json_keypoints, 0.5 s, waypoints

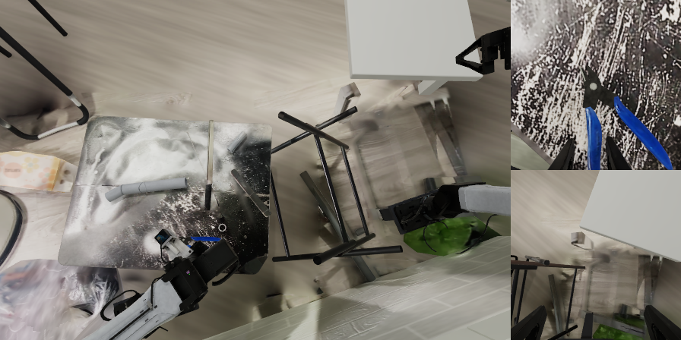R 280 -442 320, 48 1 -88, 0 -100 -1, 95. L 90 267 15, 23 13 -97, 49 -87 0, 31. Camera 101 90 749, 22 -7 -97, -32 -95 0
{"right": {"points": [223.0, -443.1, 425.3, 280.4, -385.1, 320.3, 279.9, -499.7, 319.2]}, "left": {"points": [63.2, 251.6, 130.8, 102.8, 244.9, 14.9, 77.8, 289.6, 15.1]}}

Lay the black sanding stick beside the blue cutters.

{"left": {"points": [67.3, 243.3, 158.1, 106.8, 236.3, 42.1, 82.2, 281.0, 42.3]}}
